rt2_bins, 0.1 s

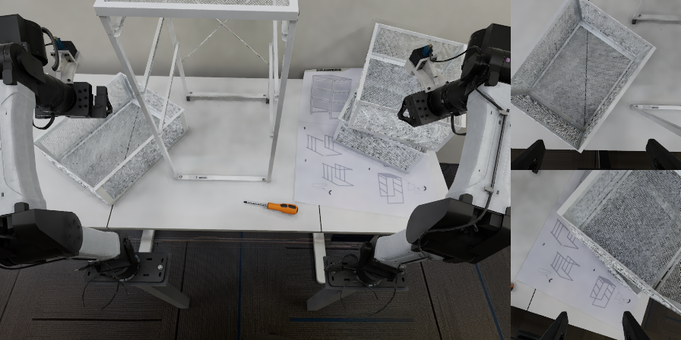R 296 -367 300, 47 10 -88, 34 -94 7, 51. L 277 360 303, 46 1 -89, 3 -100 1, 95. Camera -166 -11 828, 50 -1 -87, 2 -100 2

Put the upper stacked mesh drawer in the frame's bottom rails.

0 132 127 126 124 125 146 119 128 128 128 128 128 128 0
